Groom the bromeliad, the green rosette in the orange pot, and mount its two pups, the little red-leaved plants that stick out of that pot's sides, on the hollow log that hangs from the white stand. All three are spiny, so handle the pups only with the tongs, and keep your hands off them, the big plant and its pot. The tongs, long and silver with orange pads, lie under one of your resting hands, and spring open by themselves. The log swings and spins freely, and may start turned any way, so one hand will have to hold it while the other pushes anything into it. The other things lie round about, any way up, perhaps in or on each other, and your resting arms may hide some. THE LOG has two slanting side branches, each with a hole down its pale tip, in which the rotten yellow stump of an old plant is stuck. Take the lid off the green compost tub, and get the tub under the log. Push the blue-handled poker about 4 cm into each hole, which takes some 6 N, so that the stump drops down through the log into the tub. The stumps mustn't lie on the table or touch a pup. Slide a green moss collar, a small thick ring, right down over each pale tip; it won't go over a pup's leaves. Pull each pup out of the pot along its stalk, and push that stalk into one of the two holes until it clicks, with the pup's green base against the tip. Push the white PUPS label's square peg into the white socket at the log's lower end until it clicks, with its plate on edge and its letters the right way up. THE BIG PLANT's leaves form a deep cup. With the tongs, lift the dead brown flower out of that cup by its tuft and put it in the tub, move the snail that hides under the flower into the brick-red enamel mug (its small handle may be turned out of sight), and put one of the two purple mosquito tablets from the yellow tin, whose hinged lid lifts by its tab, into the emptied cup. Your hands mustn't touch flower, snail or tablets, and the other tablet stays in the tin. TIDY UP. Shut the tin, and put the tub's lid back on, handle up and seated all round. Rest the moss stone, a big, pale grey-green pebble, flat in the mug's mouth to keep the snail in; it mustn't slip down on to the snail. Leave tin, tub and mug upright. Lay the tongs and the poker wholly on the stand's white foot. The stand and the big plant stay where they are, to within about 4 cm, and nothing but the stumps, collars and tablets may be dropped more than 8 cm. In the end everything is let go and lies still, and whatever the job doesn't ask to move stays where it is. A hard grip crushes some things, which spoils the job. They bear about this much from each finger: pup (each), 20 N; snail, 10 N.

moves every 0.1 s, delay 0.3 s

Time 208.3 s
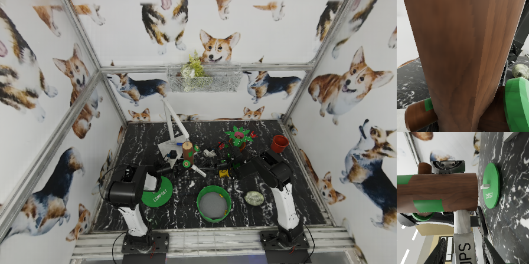C548 R506693357403502476502600499042 L495687365592507538538498408050

R511500494501496500500 L499499502
R520501492501495500500
R530507494500497497500
R535510498499500495500
R530504499502502494500
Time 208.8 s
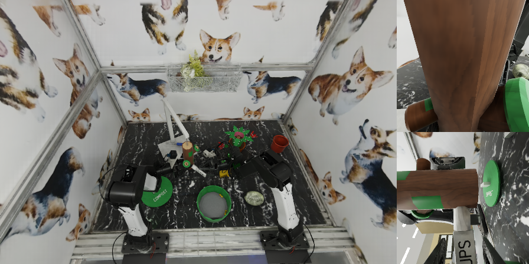C548 R507693356404502473502600498042 L495687366592507538538499408050

R523498497505502494500
R518497494507501493500
R517500493507501492500
R519504494508502489500
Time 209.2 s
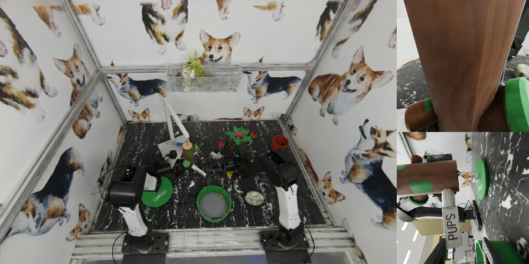C548 R517697357403506475507600496042 L495687366592507539539499408050

R521505497509503487500
R524503501513505484500
R526502503516506481500
R527503503517507479500
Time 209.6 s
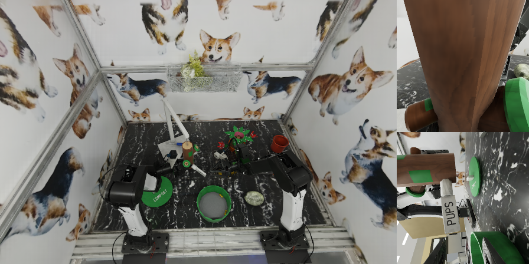C548 R522697355404515477515599502042 L495687366592507539539500408050

R527504503517507478500
R524505502517507477500
R522506501516507476500
R521507500516508476500
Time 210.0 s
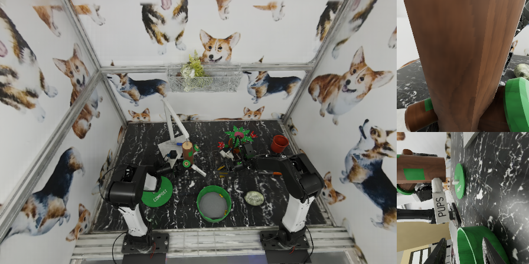C548 R529698357407534487532594514042 L495687366592507539539500408050

R521509498515508476500
R520510497515508475500
R519509497515508475500
R520508499515509476500
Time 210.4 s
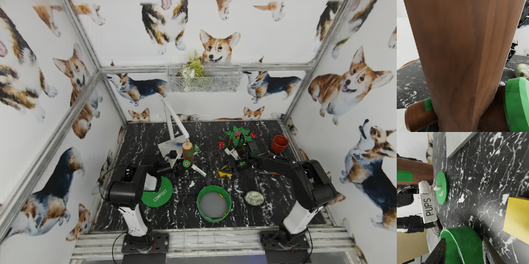C548 R535698359415553502552581526042 L495687366592507539539500408050

R522507500515509476500
R522506501516510476500
R522505501516510476500
R522504501516510476500
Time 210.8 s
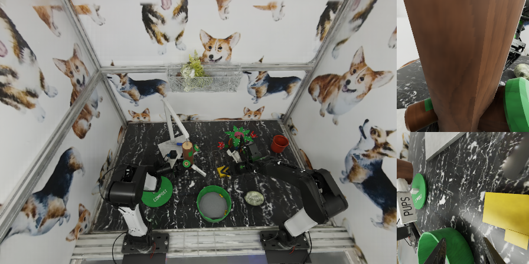C548 R539700358430569516570564533042 L495687366592507539539500408050

R523503503517511476500
R524502503517511476500
R523501502516511478500
R520498504513509483500
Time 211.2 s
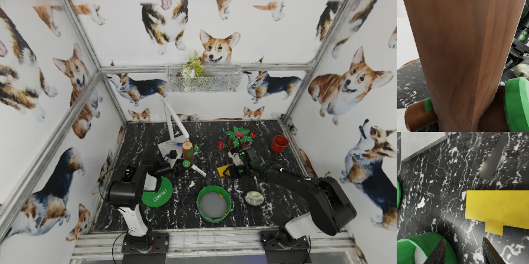C548 R543702358447579532584542535042 L495687366592507539539499408050

R518498503512508485500
R516498501512508485500
R512498499510506488500
R509497498509505490500
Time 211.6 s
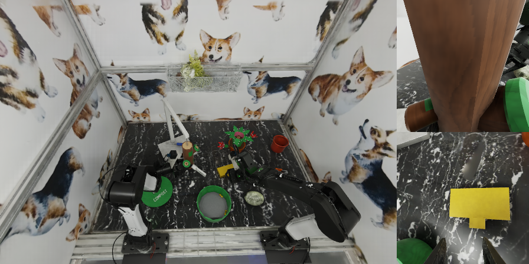C548 R547703357465582546592520534042 L495687366592507539539499408050

R508497499508505492500
R506497498507504494500
R506496500505503497500
R506494502504503499500
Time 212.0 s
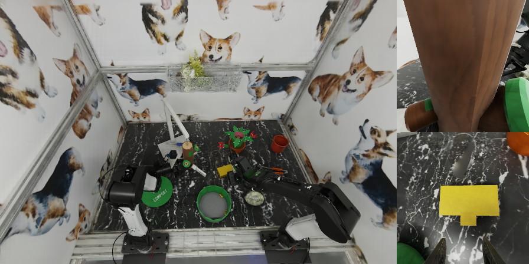C548 R549704356476582552594506533042 L495687366592507539539499408050

R504493503504503500500
R504493503504503500500
R504493502504503500500
R502494502503502500500
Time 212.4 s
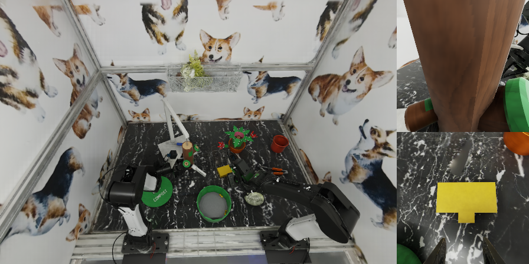C548 R550705355480582554595502533042 L495687366592507539539499408050

R501496501
hold
hold
hold
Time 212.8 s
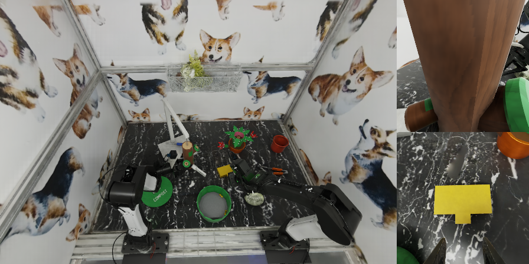C548 R551704356481580556595501530042 L495687366592507539539499408050

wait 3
R495506507502499501500
R492512512503499502500
R492513512502498502500
R496520509
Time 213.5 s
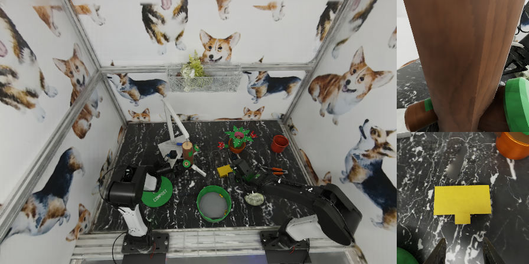C548 R551703356481580557595501530042 L495687366592507539539499408050

R499519508499499499500
R499520506
R501520505497499498500
R501518504497499498500
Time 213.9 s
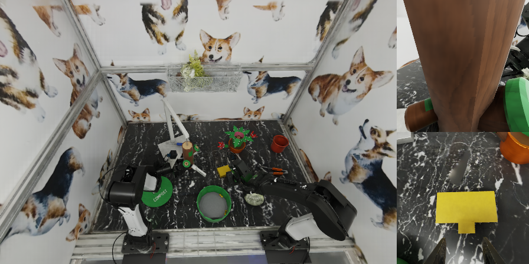C548 R548706358479578559595502531042 L495687366592507539539499408050

R501517504498499498500
R501517504498499498500
R502517504498499499500
R503516504497499498500
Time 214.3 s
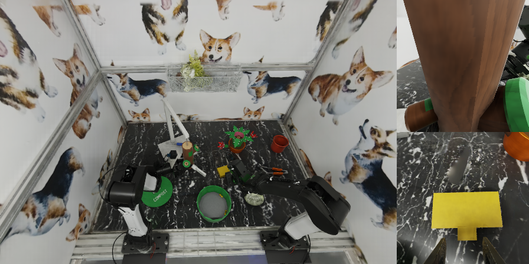C548 R548710360480578559595501530042 L495687366592507539539499408050

R503514502497499498500
R502511501497499499500
R501509501
R501508501
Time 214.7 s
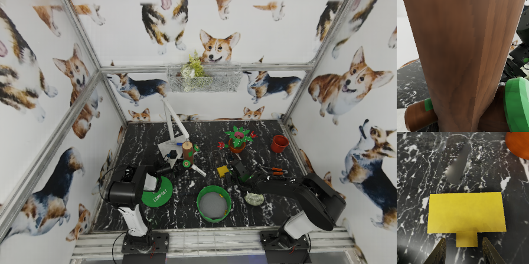C548 R548712361481579559595501530042 L495687366592507539539499408050

R502509500
R502509500
R501508500
R501505500
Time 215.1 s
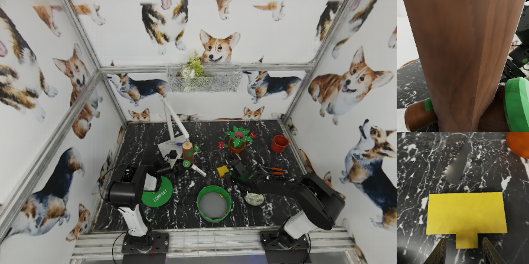C548 R548713361480579559595501530042 L495687366592507539539499408050

hold
hold
hold
hold
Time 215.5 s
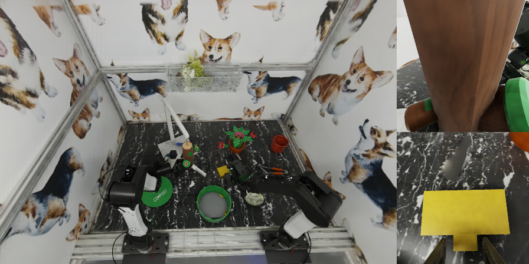C548 R548715361481580557595501531042 L495687366592507539539499408050

R500500500500500500495
R500500500500500500495
R500500500500500500494
R500500500500500500494
R500500500500500500494
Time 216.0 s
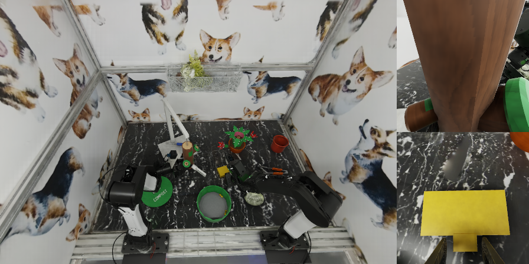C548 R548715361480580557595501531039 L495687366592507539539499408050

R500500500500500500494
R500500500500500500494
R500500500500500500494
R500500500500500500494
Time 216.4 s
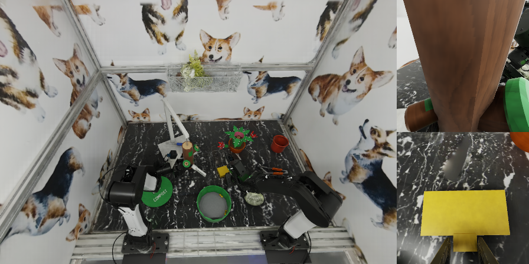C548 R548715361480580557595501531030 L495687366592507539539499408050

R500500500500500500494
R500500500500500500495
R500500500500500500495
R500500500500500500507
